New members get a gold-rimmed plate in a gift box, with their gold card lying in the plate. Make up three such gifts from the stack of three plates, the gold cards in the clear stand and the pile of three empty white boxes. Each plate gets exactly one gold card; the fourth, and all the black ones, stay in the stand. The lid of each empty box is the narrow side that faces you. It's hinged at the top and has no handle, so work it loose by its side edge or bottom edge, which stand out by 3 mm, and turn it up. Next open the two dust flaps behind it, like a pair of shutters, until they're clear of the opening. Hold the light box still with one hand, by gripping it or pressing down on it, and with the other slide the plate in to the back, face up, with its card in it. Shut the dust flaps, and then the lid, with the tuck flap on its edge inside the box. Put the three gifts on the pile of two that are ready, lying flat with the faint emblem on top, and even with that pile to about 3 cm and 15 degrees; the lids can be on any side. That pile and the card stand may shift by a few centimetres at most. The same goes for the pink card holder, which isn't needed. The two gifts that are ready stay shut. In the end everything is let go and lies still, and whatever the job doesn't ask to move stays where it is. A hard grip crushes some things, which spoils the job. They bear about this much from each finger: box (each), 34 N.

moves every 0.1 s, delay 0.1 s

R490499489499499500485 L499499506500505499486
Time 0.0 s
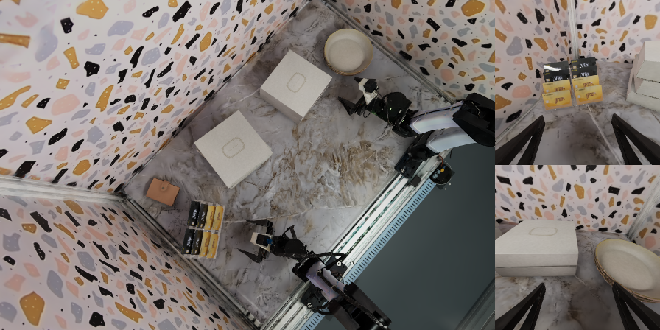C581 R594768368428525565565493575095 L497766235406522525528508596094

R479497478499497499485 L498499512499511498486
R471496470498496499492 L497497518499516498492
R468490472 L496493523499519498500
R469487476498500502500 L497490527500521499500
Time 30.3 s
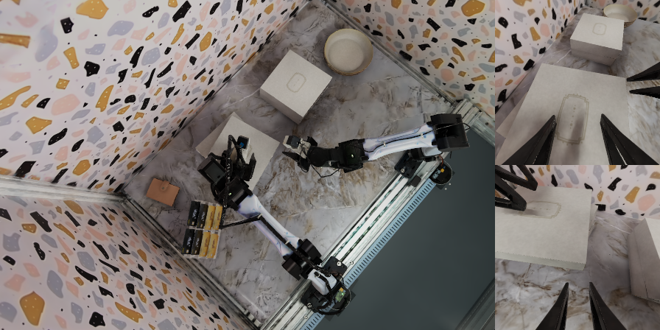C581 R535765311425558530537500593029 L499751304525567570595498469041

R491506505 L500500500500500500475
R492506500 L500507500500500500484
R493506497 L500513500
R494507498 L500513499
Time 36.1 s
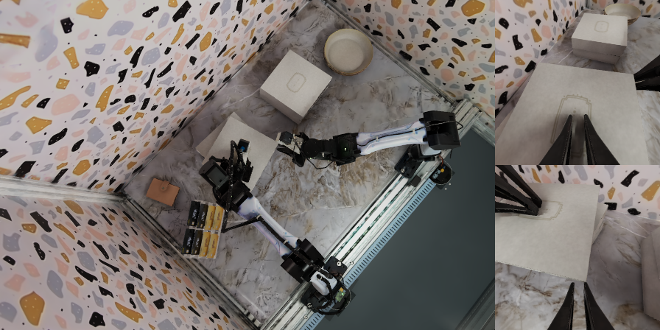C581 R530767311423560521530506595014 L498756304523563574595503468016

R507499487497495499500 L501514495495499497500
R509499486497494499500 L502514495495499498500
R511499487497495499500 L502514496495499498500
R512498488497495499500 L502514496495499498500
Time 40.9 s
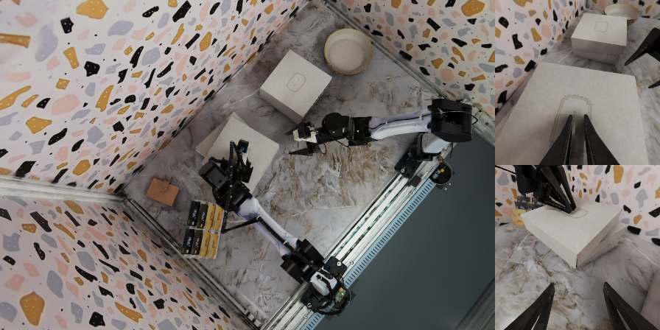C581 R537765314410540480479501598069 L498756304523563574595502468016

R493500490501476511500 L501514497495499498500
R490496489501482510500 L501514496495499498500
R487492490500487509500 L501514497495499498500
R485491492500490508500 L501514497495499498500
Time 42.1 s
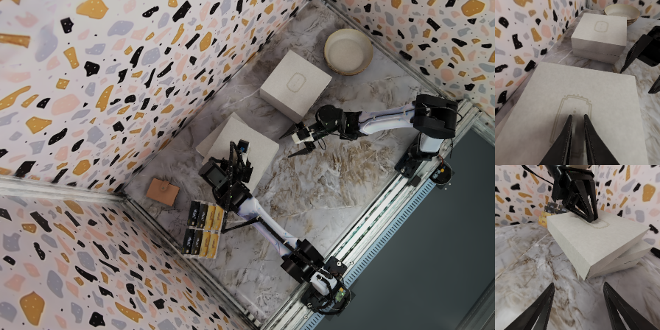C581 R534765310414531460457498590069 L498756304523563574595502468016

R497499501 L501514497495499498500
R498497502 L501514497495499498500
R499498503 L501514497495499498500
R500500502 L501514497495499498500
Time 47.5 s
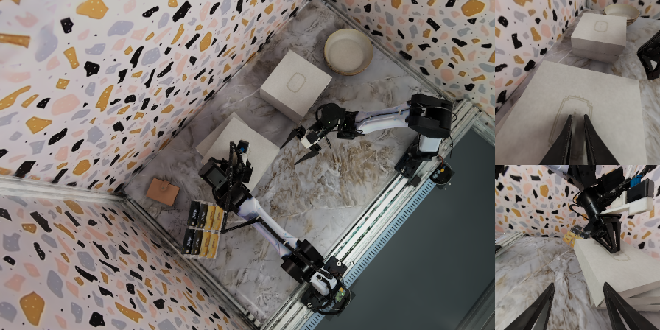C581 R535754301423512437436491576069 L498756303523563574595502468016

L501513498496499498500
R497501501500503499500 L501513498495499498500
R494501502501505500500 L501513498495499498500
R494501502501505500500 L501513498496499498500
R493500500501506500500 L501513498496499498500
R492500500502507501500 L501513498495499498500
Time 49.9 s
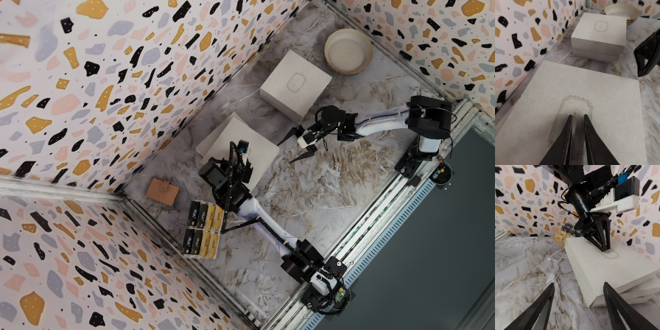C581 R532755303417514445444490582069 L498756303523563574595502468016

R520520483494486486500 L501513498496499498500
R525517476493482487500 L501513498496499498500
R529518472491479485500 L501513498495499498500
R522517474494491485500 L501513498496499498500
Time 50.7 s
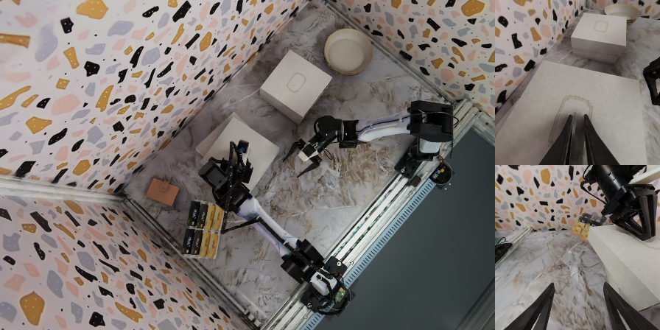C581 R538762289426524438436503577069 L498756303523563574595502468016

R493496497505529492500 L501513498495499498500
R492501498504530492500 L501513498495499498500
R490504498504531493500 L501513498496499498500
R485505495502532495500 L501513498496499498500
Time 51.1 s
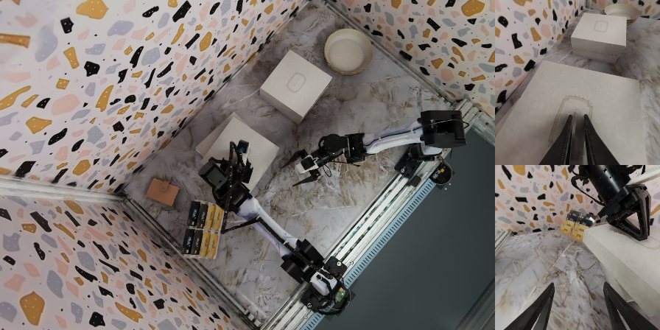C581 R536761282415531458456500590069 L498756303523563574595502468016

R480502493500533499500 L501513498495499498500
R471500492499531501500 L501513498496499498500
R469504494498528502500 L501513498496499498500
R475503503498522501500 L501513498496499498500
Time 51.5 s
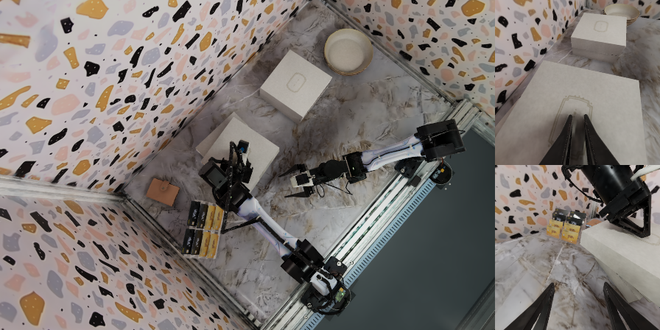C581 R529762274407531479478499598069 L498756303523563574595502468016

R479501507498516501500 L501513498495499498500
R481498507499511501500 L501513498495499498500
R481499504499507500500 L501513498496499498500
R485502503499505499500 L501513498496499498500
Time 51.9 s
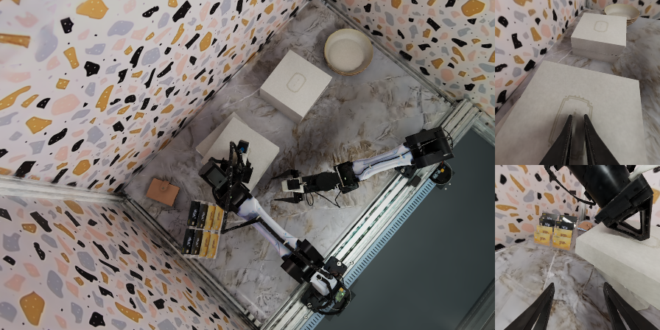C581 R522762274405529490489499599069 L498756303523563574595502468016

R488504503499504498500 L501513498495499498500
R490503502499503498500 L501513498495499498500
R491503502499502498500 L501513498496499498500
R491502502 L501513498496499498500
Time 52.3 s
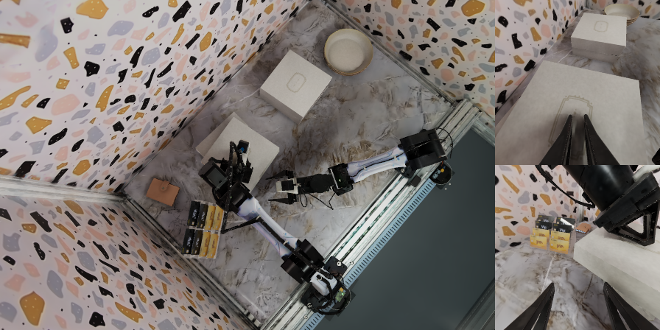C581 R518762273405529491491499600069 L498756303523563574595502468016

R491502501 L501513498495499498500
R492503501 L501513498495499498500
R495503502 L501513498496499498500
R498503503 L501513498496499498500
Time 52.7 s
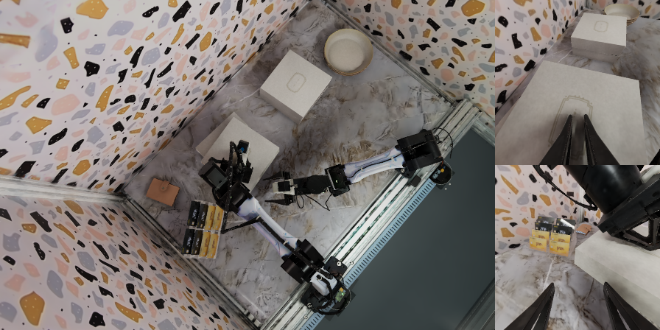C581 R516762272405529491491499600069 L498756303523563574595502468016

R499503503 L501513498496499498500
R499502503 L501513498495499498500
R499502503 L501513498495499498500
R500501502 L501513498496499498500
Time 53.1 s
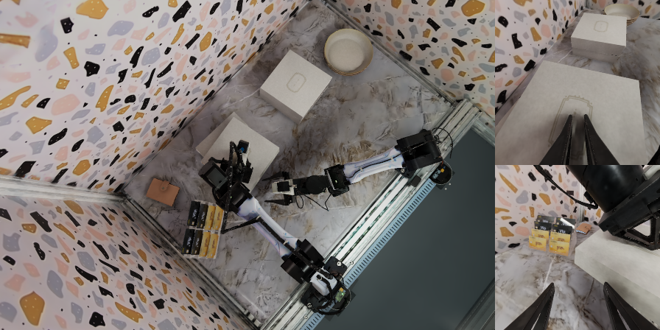C581 R516763272405530491491500600069 L498756303523563574595502468016

R500501502 L501513498496499498500
L501513498495499498500
L501513498495499498500
L501513498496499498500
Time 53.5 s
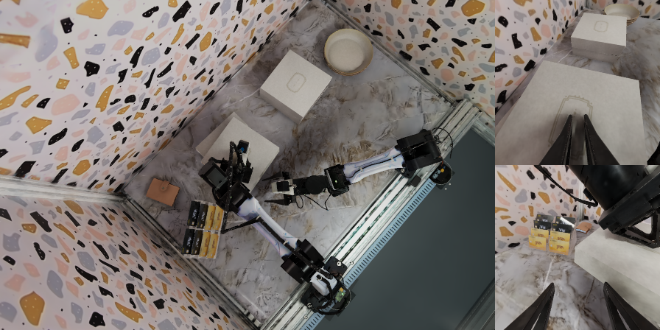C581 R516763272405531491491500600069 L498756303523563574595502468016

L501513498496499498500
L501513498495499498500
L501513498496499498500
R514501502500501499500 L501513498496499498500
R529502502500502497500 L501513498495499498500
R537502502500502496500 L501513498495499498500
R536493513500502497500 L501513498496499498500
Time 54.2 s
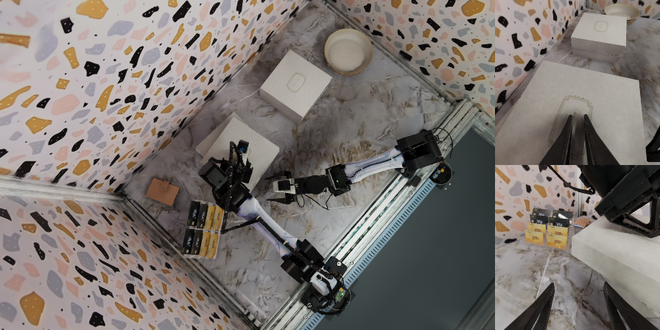C581 R522769275407536495494499600069 L498756303523563574595502468016

R531484521499502498500 L501513498496499498500
R531487531499503496500 L501513498496499498500
R523492527499502496500 L501513498495499498500
R524497529500502494500 L501513498496499498500
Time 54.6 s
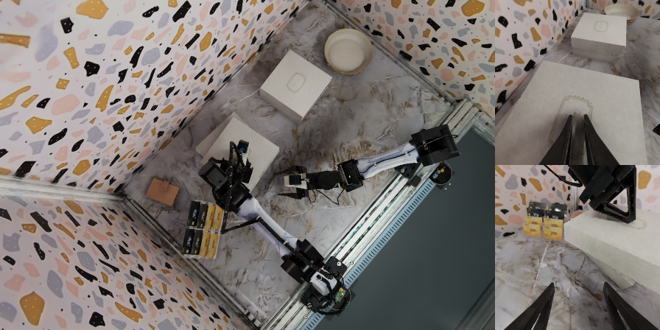C581 R530766282408539498498500600069 L498756303523563574595502468016

R527501529500501493500 L501513498496499498500
R533504533500500491500 L501513498496499498500
R526500525499500493500 L501513498495499498500
R519500527500499494500 L501513498495499498500
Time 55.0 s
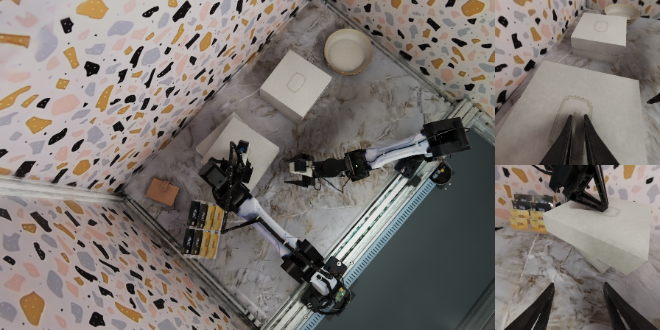C581 R536766293411545502502500600069 L498756303523563574595502468016

R514502525500498494500 L501513498496499498500
R514505526500498493500 L501513498496499498500
R505503520500498495500 L501513498495499498500
R499500511500496497500 L501513498496499498500
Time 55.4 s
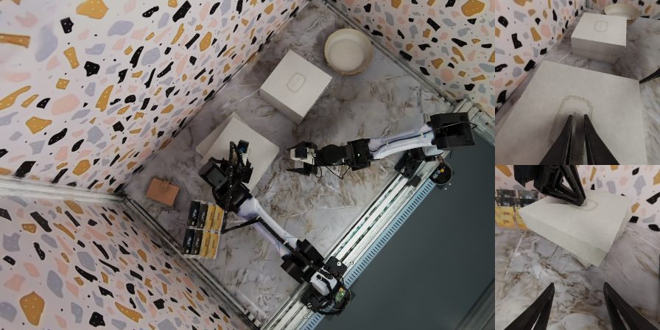C581 R537768302414550504505501600069 L498756303523563574595502468016

R494497505501495499500 L501513498496499498500
R491496503501496500500 L501513498496499498500
R491500501501496499500 L501513498495499498500
R493504499501496498500 L501513498495499498500
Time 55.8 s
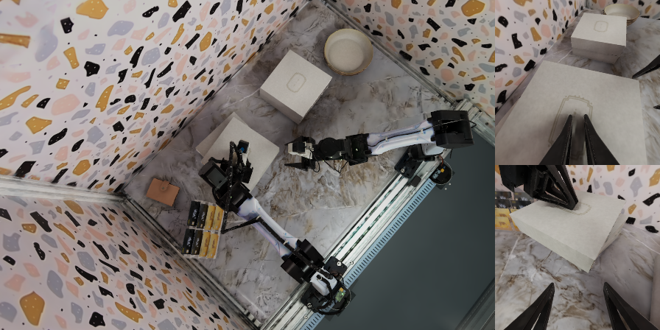C581 R535766304413549503504501600069 L498756303523563574595502468016

R493505498501497498500 L501513498496499498500
R493503498501497499500 L501513498496499498500
R493503498500497499500 L501513498496499498500
R494502499500497499500 L501513498496499498500
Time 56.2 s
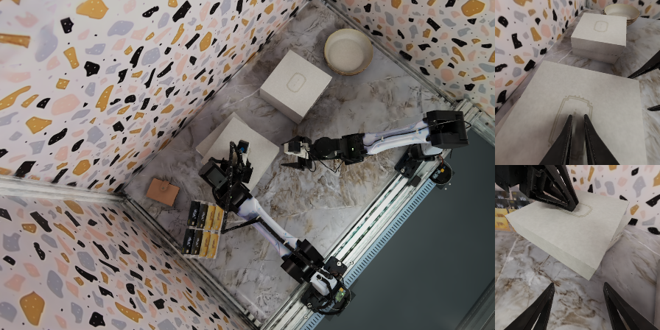C581 R532766304413550503503501600069 L498756303523563574595502468016

R496502499 L501513498495499498500
R499502499 L501513498495499498500
R501503498 L501513498496499498500
R501503498501497499500 L501513498496499498500
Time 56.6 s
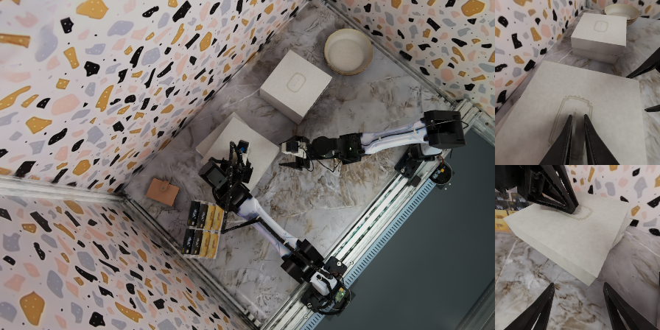C581 R531766305413550502503501600069 L498756303523563574595502468016

R501503498 L501513498496499498500
R501503498 L501513498495499498500
R501503498 L501513498495499498500
R501502499 L501513498495499498500
R501501500 L501513498496499498500
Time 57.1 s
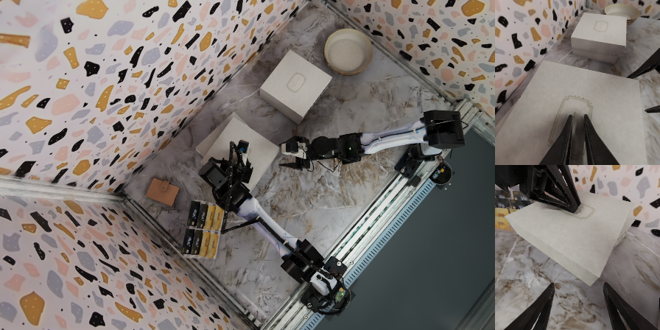C581 R531766304414550501501500600069 L498756303523563574595502468016

L501513498496499498500
L501513498495499498500
L501513498495499498500
L501513498496499498500
R501501495498498499500 L501513498496499498500
R501501490497495499500 L501513498495499498500
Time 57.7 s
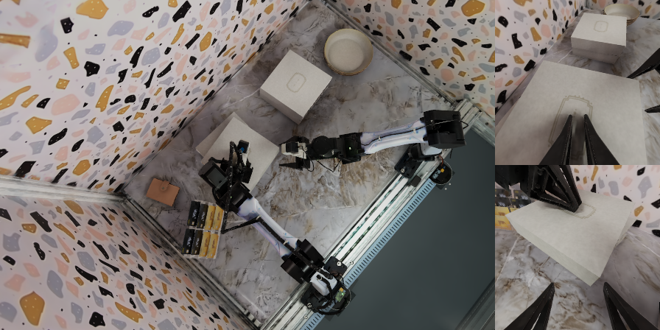C581 R531767304414551500500500600069 L498756303523563574595502468016

R501500487495493499500 L501513498495499498500
R501499484495492500500 L501513498496499498500
R500499483494491500500 L501513498496499498500
R500498483494491500500 L501513498496499498500
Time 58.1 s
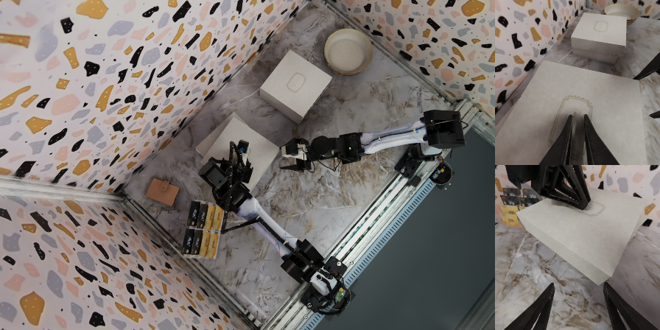C581 R531767301415551493494504600069 L498756303523563574595502468016

R500498484495492500500 L501513498495499498500
R500498484496493500500 L501513498495499498500
R499498486497494501500 L501513498496499498500
R499498487497495501500 L501513498496499498500
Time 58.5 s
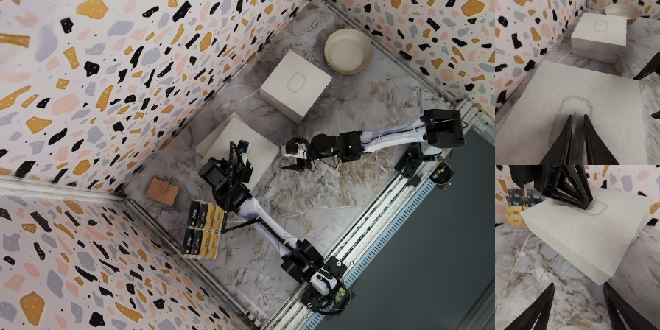C581 R531767301415552490492506600069 L498756303523563574595502468016

R500497487497494501500 L501513498496499498500
R500496486497494501500 L501513498496499498500
R502496485497494501500 L501513498496499498500
R503496484497494501500 L501513498496499498500
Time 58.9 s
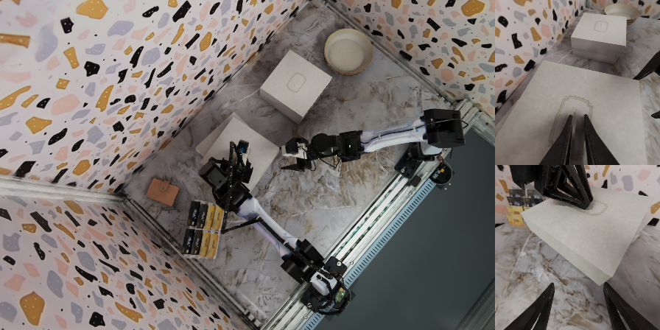C581 R531767301415552490492506599069 L498756303523563574595502468016

R505495484496493500500 L501513498496499498500
R506495483496492500500 L501513498496499498500
R508495482496492500500 L501513498496499498500
R509495481496492501500 L501513498495499498500
R511494480495492500500 L501513498495499498500
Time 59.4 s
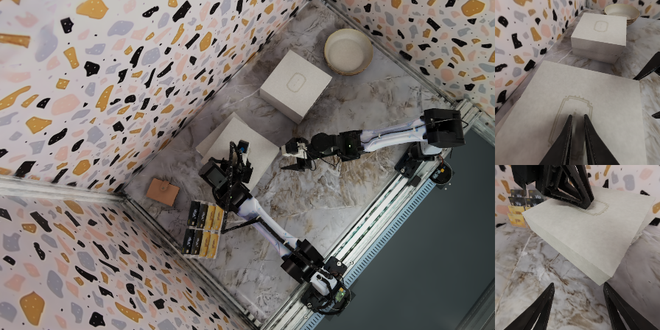C581 R531767301415552488491507599069 L498756303523563574595502468016

R513494479495491500500 L501513498496499498500
R513491481496492501500 L501513498496499498500
R513490484497493502500 L501513498496499498500
R513489484496493502500 L501513498496499498500
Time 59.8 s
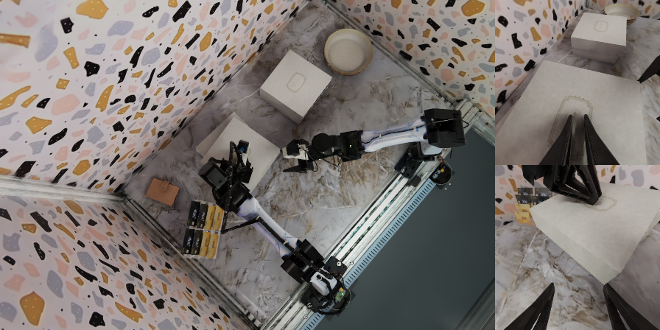C581 R533768298416552483486510599069 L498756303523563574595501468016

R513488484497494502500 L501513498496499498500
R510487487497495502500 L501513498496499498500
R508487489498496503500 L501513498496499498500
R506487489498496503500 L501513498496499498500
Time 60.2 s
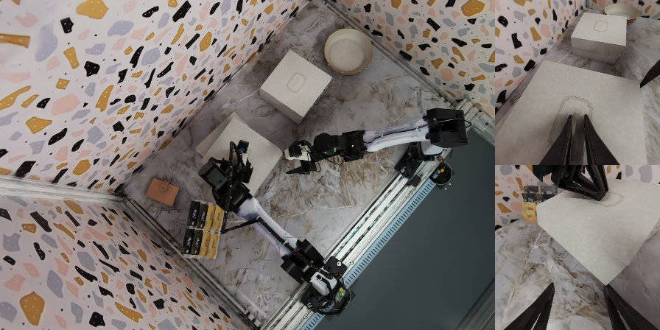C581 R535768297417553480484512598069 L498756303523563574595501468016

R506487490498497503500 L501513498496499498500
R505487496500500503500 L501513498496499498500
R504487501502503503500 L501513498496499498500
R503488502502503503500 L501513498496499498500
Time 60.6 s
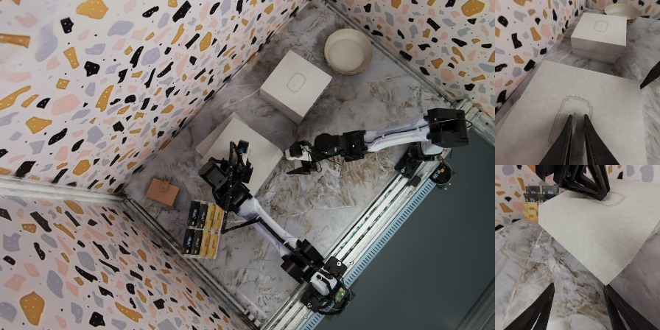C581 R536768297417552479483512598069 L498756303523563574595501468016

R501491506504505503500 L501513498496499498500
R501492509504507503500 L501513498496499498500
R501492512505508503500 L501513498496499498500
R500492515505509503500 L501513498496499498500
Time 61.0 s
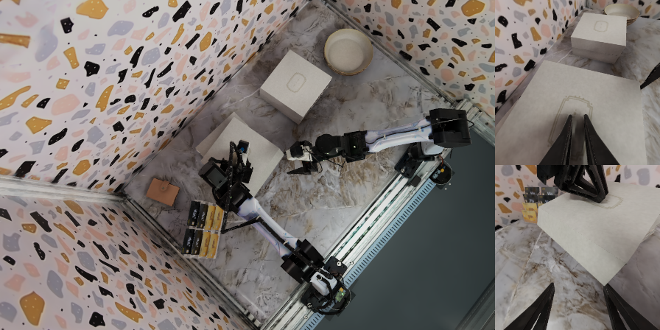C581 R536767297417552482485510598069 L498756303523563574595501468016

R500492516505509503500 L501513498496499498500
R500492516506510503500 L501513498496499498500
R500492515505509503500 L501513498496499498500
R500492512504507502500 L501513498496499498500
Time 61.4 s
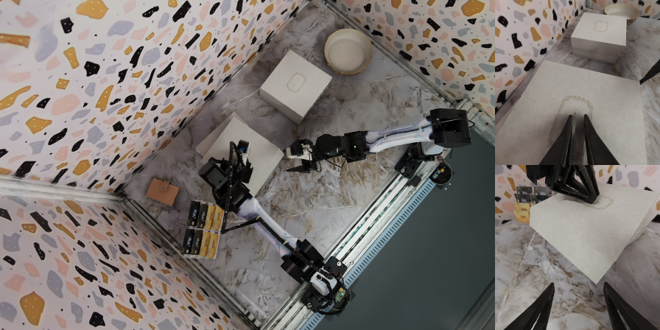C581 R535767300416553488490507599069 L498756303523563574595501468016

R501492508503505502500 L501513498496499498500
R501492507502504502500 L501513498496499498500
R501492506502504502500 L501513498496499498500
R501492506502504502500 L501513498496499498500
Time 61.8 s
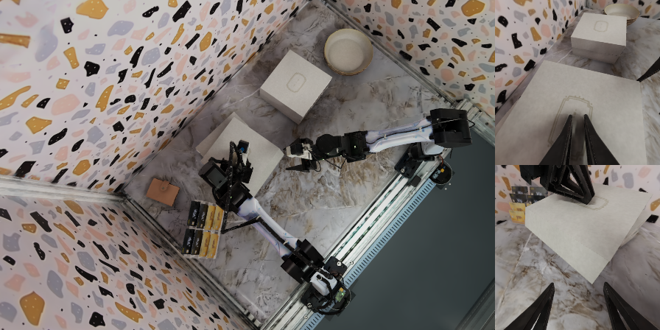C581 R535767301415552490492506600069 L498756303523563574595501468016

R501493505502503502500 L501513498496499498500
R502497503 L501513498496499498500
L501513498496499498500
R501502500 L501513498496499498500
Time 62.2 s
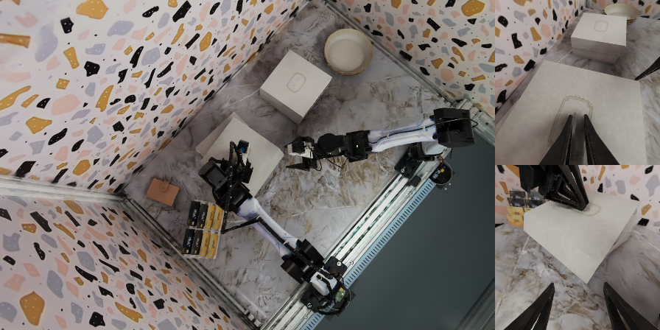C581 R536765302414551493495504600069 L498756303523563574595501468016

L501513498496499498500
L501513498496499498500
L501513498496499498500
L501513498496499498500
R499500503500494505500 L501513498496499498500
R499500506500489509500 L501513498496499498500
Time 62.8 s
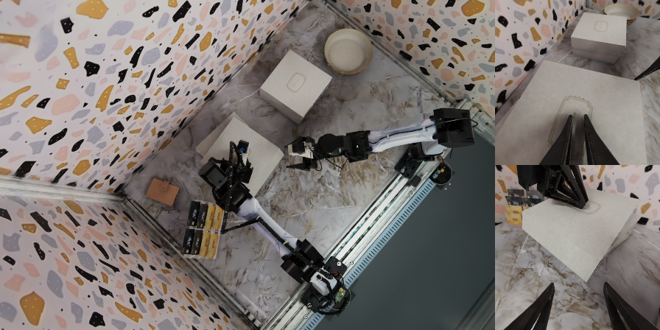C581 R536765302414551493494504600069 L498756303523563574595501468016

R499501508501484513500 L501513498496499498500
R497498512501482515500 L501513498496499498500
R494497509501479517500 L501513498496499498500
R494501505501477516500 L501513498496499498500
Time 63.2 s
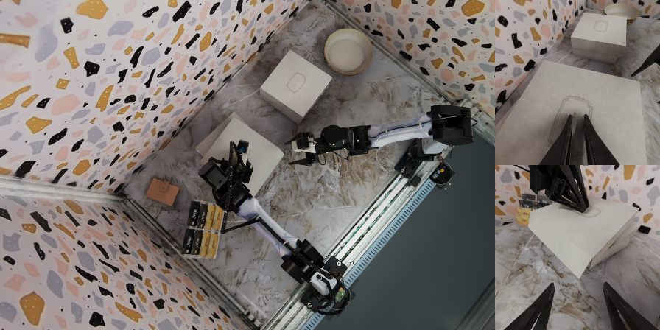C581 R536764307410540482481501598069 L498756303523563574595501468016

R496504500501482512500 L501513498496499498500
R496504495501487508500 L501513498496499498500
R494502492500491505500 L501513498496499498500
R491504493500493503500 L501513498496499498500
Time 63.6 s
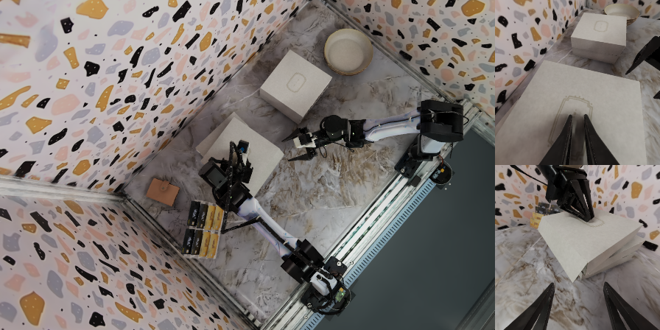C581 R535764307410531471469497595069 L498756303523563574595501468016

R489507495500494501500 L501513498496499498500
R488505497500495501500 L501513498496499498500
R490503498500497501500 L501513498496499498500
R493503499 L501513498496499498500
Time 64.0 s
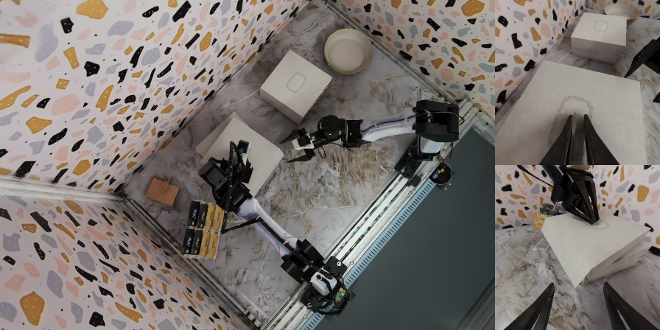C581 R533764306410530468466497594069 L498756303523563574595501468016

R494505499 L501513498496499498500
R494505501 L501513498496499498500
R494505501 L501513498496499498500
R496504500 L501513498496499498500
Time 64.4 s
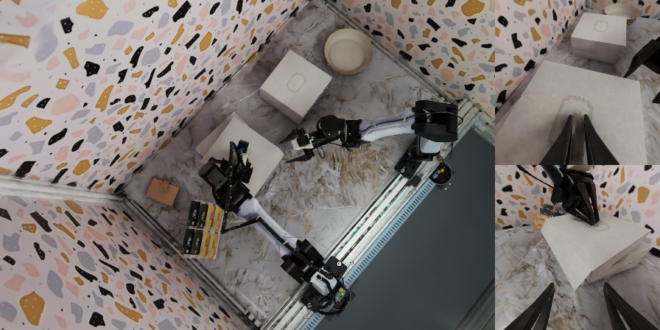C581 R532765306410530468465497594069 L498756303523563574595501468016

R498502499 L501513498496499498500
L501513498496499498500
L501513498496499498500
L501513498496499498500
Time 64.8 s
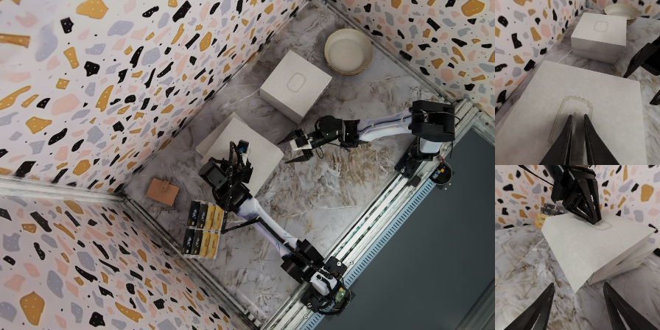C581 R532765305411530466464497593069 L498756303523563574595501468016

L501513498496499498500
L501513498496499498500
L501513498496499498500
R502501496498497500500 L501513498496499498500
R505500491497493500500 L501513498496499498500
R507500487496491499500 L501513498496499498500
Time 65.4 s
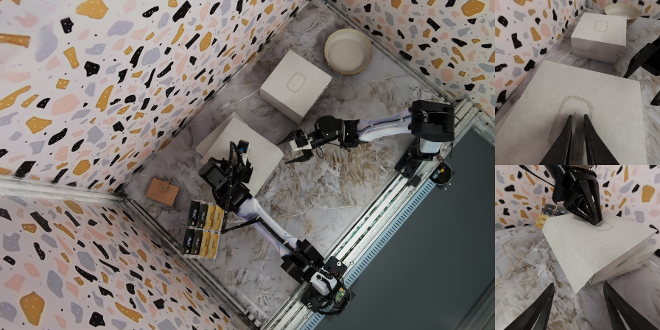C581 R532765304412530464462498592069 L498756303523563574595501468016

R508500486496490499500 L501513498496499498500
R507500487496491499500 L501513498496499498500
R506501488497492499500 L501513498496499498500
R506500486497491499500 L501513498496499498500
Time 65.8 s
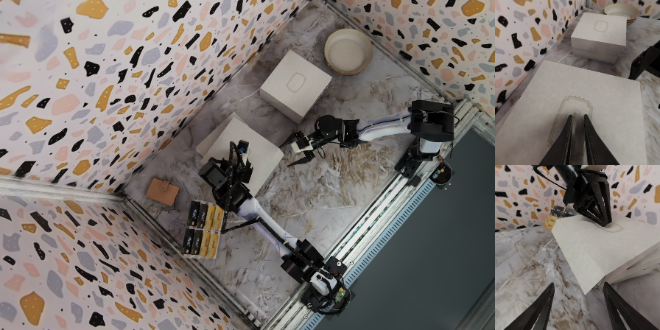C581 R533765302414528457456500590069 L498756303523563574595501468016

R506499484496490499500 L501513498496499498500
R508497483496489500500 L501513498496499498500
R509495480496487501500 L501513498496499498500
R511491479495485503500 L501513498496499498500
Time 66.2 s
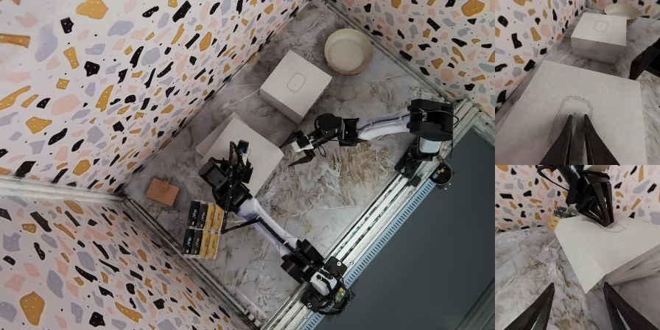C581 R534765302416528454452502588069 L498756303524563574595501468016

R512487479495483504500 L501513498496499498500
R512483482495483506500 L501513498496499498500
R512480485495484508500 L501513498496499498500
R507479491497488510500 L501513498496499498500
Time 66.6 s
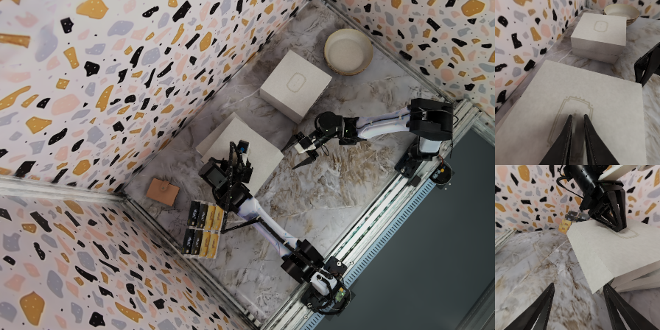C581 R536763298421523443442503581069 L498756303524563574595501468016

R505476493499491512500 L501513499496499499500
R499474495501496513500 L501513499496499499500
R494473497502501514500 L500513499496499499500
R494475497502501512500 L500513498496499499500
